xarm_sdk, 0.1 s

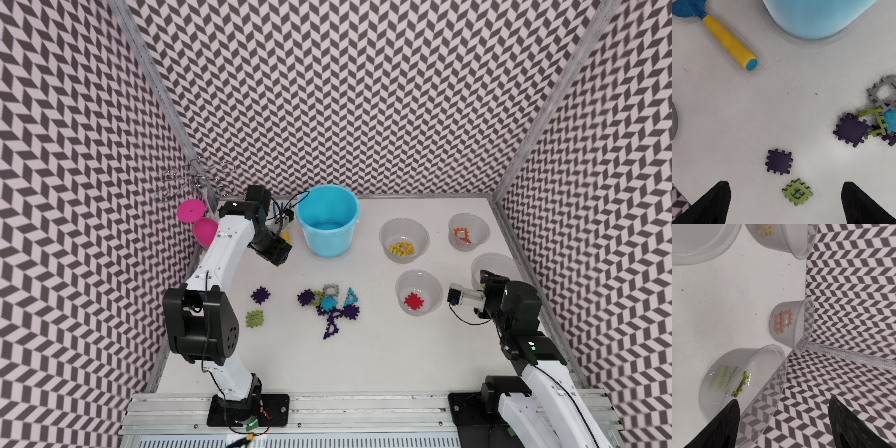R 276 -319 157, 87 -8 -49, 48 -3 87, 63. L 371 264 175, 23 -8 -97, -55 -83 -6, 79. Camera -103 74 892, 63 1 -78, 0 -100 -1
right.set_servo_cartesian([275.6, -318.9, 156.5, 119.0, 0.8, 85.5])
right.set_gripper_position(579)
left.set_servo_cartesian([370.5, 263.6, 174.5, -176.4, -13.6, -34.6])
left.set_gripper_position(726)

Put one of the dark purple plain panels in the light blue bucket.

right.set_servo_cartesian([275.1, -320.2, 158.7, 118.3, 0.7, 85.2])
right.set_gripper_position(582)
left.set_servo_cartesian([324.6, 315.1, 133.3, -177.0, -5.4, -46.0])
left.set_gripper_position(727)
